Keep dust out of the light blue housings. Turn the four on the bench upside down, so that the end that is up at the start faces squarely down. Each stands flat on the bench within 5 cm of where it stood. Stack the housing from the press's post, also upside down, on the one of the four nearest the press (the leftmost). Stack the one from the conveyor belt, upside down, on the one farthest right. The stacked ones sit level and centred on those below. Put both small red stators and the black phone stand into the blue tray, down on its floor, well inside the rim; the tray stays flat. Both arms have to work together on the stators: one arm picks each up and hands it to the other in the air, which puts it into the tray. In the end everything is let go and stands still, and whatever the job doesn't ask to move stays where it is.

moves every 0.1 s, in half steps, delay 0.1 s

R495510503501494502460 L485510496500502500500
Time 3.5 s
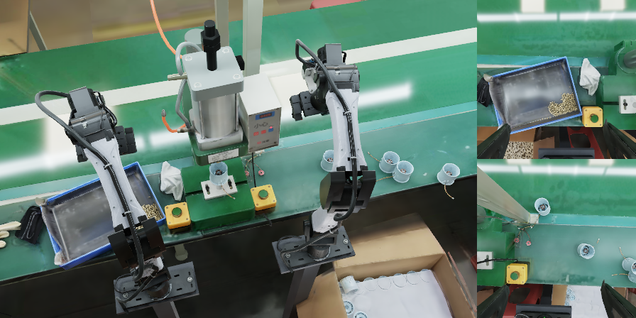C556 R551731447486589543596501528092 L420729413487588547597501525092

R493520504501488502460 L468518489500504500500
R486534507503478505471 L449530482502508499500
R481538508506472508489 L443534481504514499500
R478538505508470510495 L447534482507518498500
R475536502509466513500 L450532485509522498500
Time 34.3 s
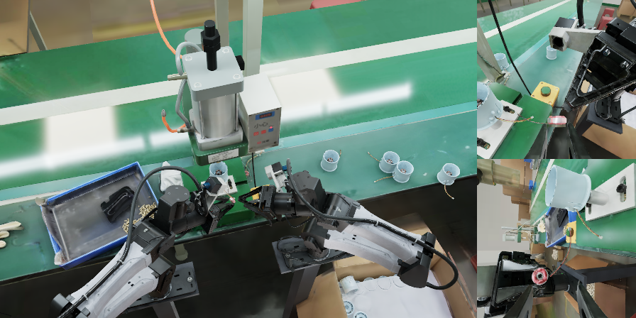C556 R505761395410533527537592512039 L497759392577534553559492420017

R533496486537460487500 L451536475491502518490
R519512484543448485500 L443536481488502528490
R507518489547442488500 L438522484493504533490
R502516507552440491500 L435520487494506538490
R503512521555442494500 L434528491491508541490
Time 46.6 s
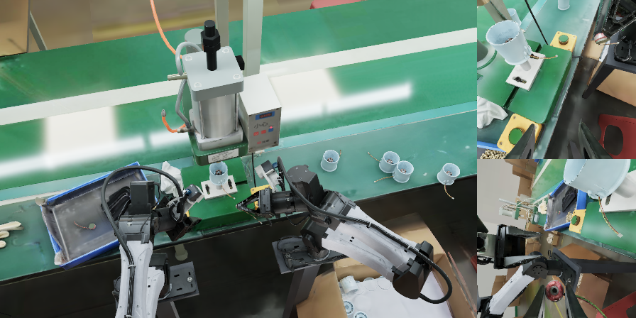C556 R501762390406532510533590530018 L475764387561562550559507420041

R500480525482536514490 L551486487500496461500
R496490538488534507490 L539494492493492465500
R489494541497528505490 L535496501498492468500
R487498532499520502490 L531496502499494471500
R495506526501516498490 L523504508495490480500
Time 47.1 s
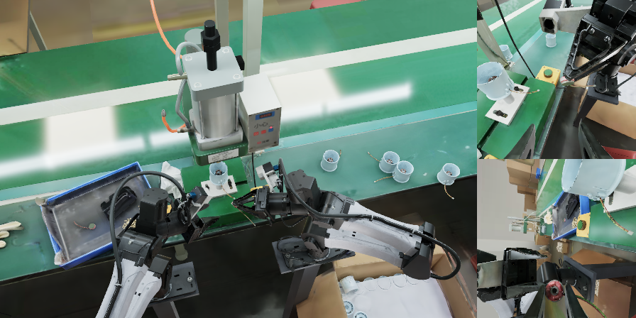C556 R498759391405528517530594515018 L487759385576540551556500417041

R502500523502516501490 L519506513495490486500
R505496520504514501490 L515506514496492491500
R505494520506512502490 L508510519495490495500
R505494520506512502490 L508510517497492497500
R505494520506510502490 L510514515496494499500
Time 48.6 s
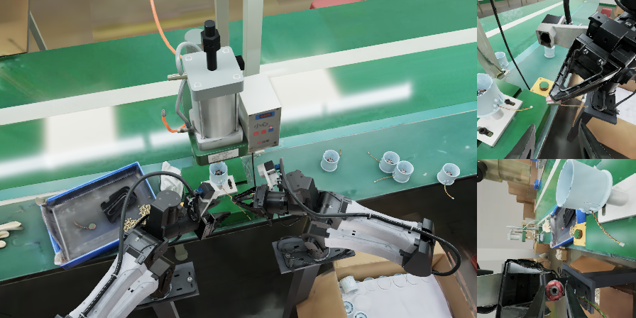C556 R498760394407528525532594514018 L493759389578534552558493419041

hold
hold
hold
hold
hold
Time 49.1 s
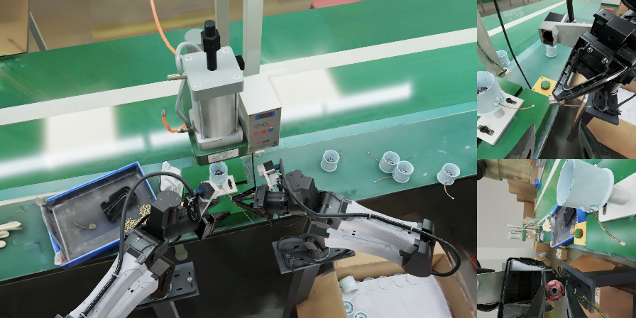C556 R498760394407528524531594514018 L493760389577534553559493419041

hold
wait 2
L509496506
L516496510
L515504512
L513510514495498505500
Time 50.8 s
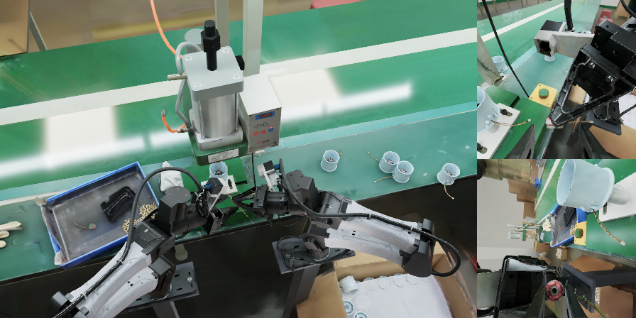C556 R498760394407528524531594514018 L498759392578533553558493419041

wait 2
L500496500
L500494500
L500494500
L500494500
L500494500
L500494500
L500494500
L500494500
L500494500
L500494500
L500494500
L500496500
hold
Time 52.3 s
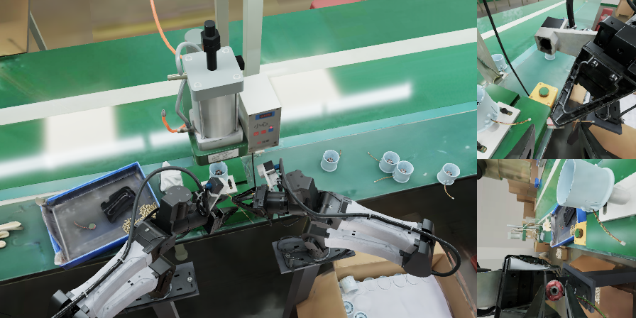C556 R498760394407528524531594514018 L498760393578534553558493419041

hold
hold
L500498500500500500460
L500498500500500500460
L499496502500498500482
L502496501501500498483
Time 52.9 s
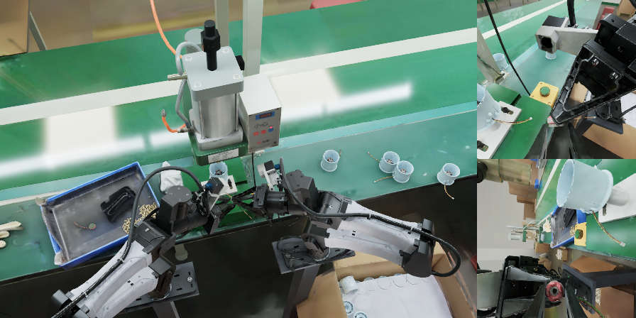C556 R498760394407527524531594514018 L498760393577535553559493419018

L502496501501500498483
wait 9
R501500496501500498533
R501500498501500498533
R500500500500500500523
L499510498
L499510498
L499510498
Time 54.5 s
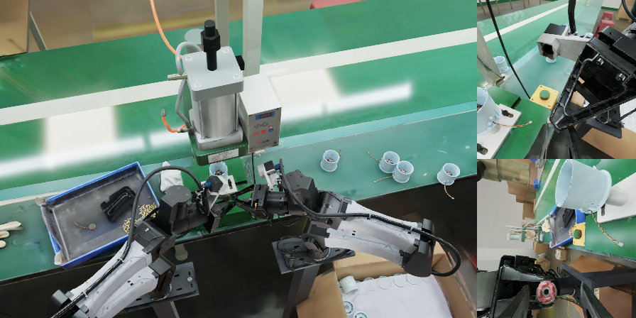C556 R498760394407528524532594514050 L499758393578533554559492420017

R520490495 L499510498
R540486490 L499508498
R551484509510500492540 L484510490
R553480533521500485540 L470512482
R549482548532496481519 L458518479500500508490
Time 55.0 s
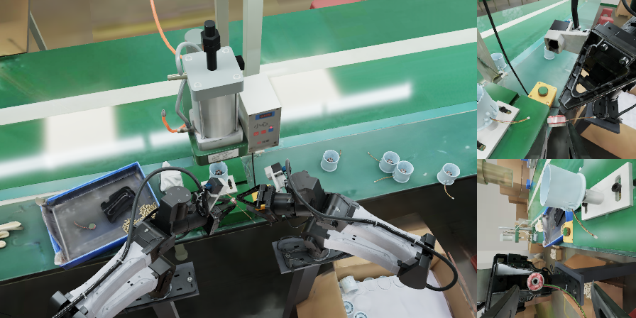C556 R505763396411535528539591512080 L497759392578535553558492419017

R541492540537484479500 L454528480494500515490
R524496521531476483500 L465524485494502515490
R522494518535474484500 L464506488498504516490
R529492530540476484500 L457504491498502522490
R536494543540482482500 L455508492498502524490
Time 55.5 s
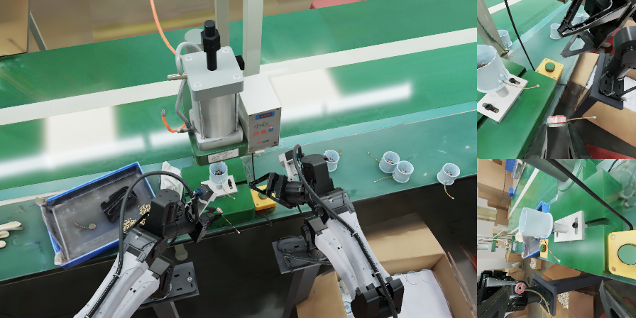C556 R516767407419545536554582520089 L487766388570548552562493422017

R542494546542482482500 L456510495498504524490
R545494547544482483500 L453514496495506526490
R550494553546482481500 L453516496495506526490
R535488538541482484500 L469508498499510518490
R539488539541484484500 L467506502501510519490
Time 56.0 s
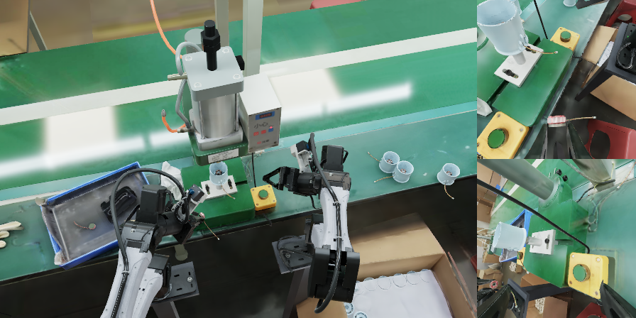C556 R527771418424550541563571532089 L476771387557565549567498425017

R550492544540488484500 L458510501496508522490
R562498554538490481500 L449514505493506525490
R548496539533488484500 L464508505499508518490
R550494538535488484500 L457508507499510520490
R560496541535490484500 L444510508494508521490
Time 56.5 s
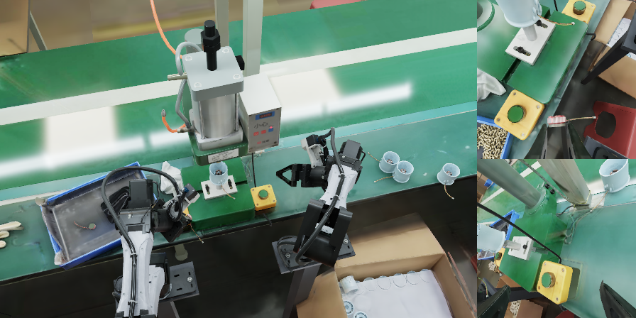C556 R537774426427551546568559544089 L467773387547576545567502426017

R572498548536492483500 L432514513491506525490
R554496537531492485500 L448512509494508521490
R557496536531492483500 L442510509494510523490
R566498540533492484500 L429510510490508524490
R578502543531494483500 L413514514487506527490
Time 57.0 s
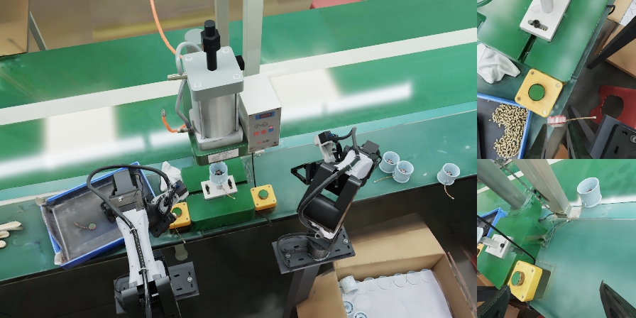C556 R550777433430550551571546553089 L455775390537585538566505425017

R559498534528494487500 L434512507490506522490
R560498532529494485500 L432512507488506522490
R569502535531494485500 L423510509488506522490
R582506540531494485500 L412512514484504523490
R564502531526494488500 L432510507489506520490
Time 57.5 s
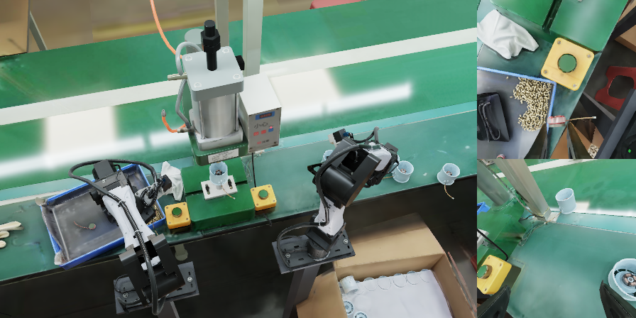C556 R563780439432548556573532561089 L440777393526592529564506423017

R562502531529494485500 L430510508489506520490
R568506532531494485500 L421508510488504522490
R580512535533496486500 L407512515486502523490
R561508527526496488500 L428510506487502519490
R541506523524496488500 L428510506487504519490
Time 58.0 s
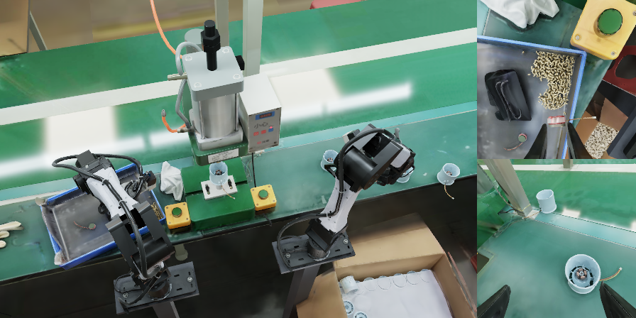C556 R577784445434545560572516567089 L425780397516597519561506421017

R533508523523496490500 L421512508485504519490
R531514525523498492500 L408516511484502521490
R526510519518500496500 L429514504485502517490
R514508518511500499500 L429514504485502519490
R508508519506502500500 L422516506484502521490
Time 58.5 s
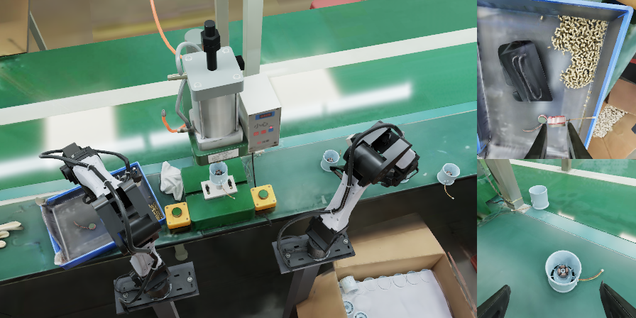C556 R581788448435543563570502571089 L411782400505599511558506419017

R499512518 L409520509482500522490
R495510511500504508500 L430516500483500516490
R487506503494504513500 L431522503481500518490
R488504499494504513500 L426530505480502522490
R488502499495502511500 L417538509477502523490
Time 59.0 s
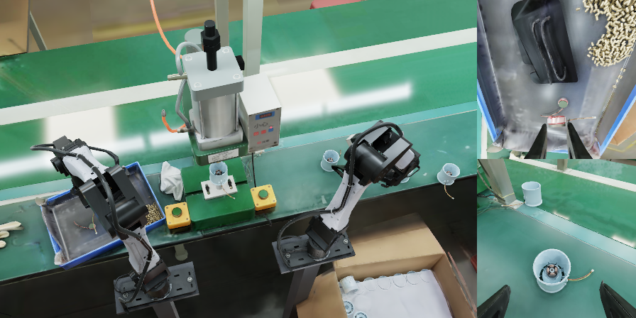C556 R583789451437543565571496571089 L397786405494600502556505417017

R489502501497502512500 L438530498479500517490
R489500501497502512500 L451534497481500516490
R492502500497502510500 L461538498484500514490
R494502498498500506500 L469542498484500514490
L477536494485500510490
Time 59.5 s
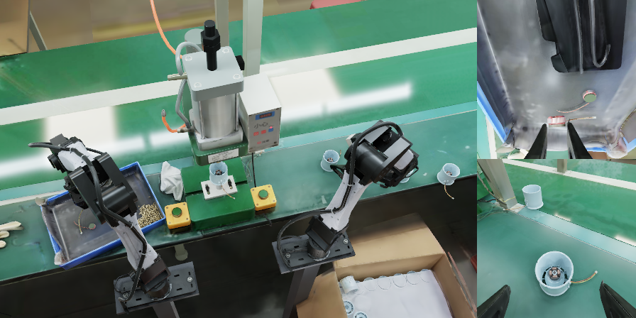C556 R582789451436541565572500570089 L386793408484598493555503416017

L487530493490500508490
L494530490493500504490
L501530488493498502490
L507534483490498497490
L512540478489500495490
